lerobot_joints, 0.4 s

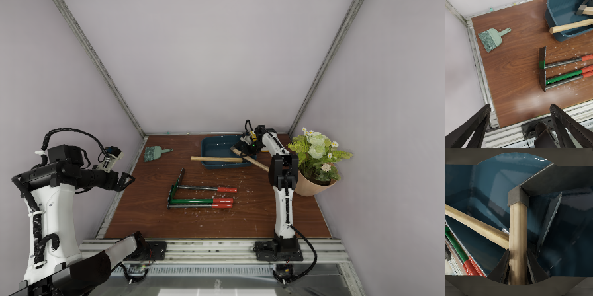R joints 3 139 124 -68 -32 -19, 501 -189 66, 9 55 -83, 42 -78 -46, 25. L joints 27 67 84 -82 21 39, 230 355 278, 50 -15 -85, -28 -96 0, 94. Camera -52 -63 798, 64 1 -77, 0 -100 -1
{"right_j1.pos": 3.4, "right_j2.pos": 139.2, "right_j3.pos": 124.4, "right_j4.pos": -68.0, "right_j5.pos": -32.2, "right_j6.pos": -18.9, "right_grip.pos": 27, "left_j1.pos": 26.9, "left_j2.pos": 66.7, "left_j3.pos": 83.9, "left_j4.pos": -82.5, "left_j5.pos": 21.4, "left_j6.pos": 39.2, "left_grip.pos": 100}

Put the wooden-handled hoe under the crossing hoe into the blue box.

{"right_j1.pos": 3.7, "right_j2.pos": 139.6, "right_j3.pos": 123.4, "right_j4.pos": -68.8, "right_j5.pos": -29.6, "right_j6.pos": -18.9, "right_grip.pos": 41, "left_j1.pos": 26.9, "left_j2.pos": 66.7, "left_j3.pos": 83.9, "left_j4.pos": -82.5, "left_j5.pos": 21.4, "left_j6.pos": 39.2, "left_grip.pos": 100}
